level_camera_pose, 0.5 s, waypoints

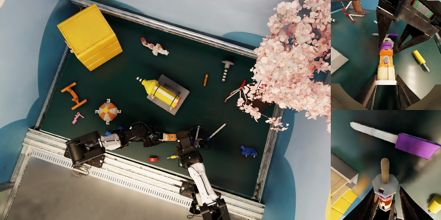R 72 1368 33, -18 91 38, -2 39 -92, 51. L -14 1381 44, 86 50 -2, -2 0 -100, 44. Camera 1404, 0 99 13, 100 0 0
R518842258482591538498539408051 L496845261586550498498500400044

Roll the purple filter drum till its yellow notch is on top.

R517842259482590539498540408052 L496845261586550498498500400000
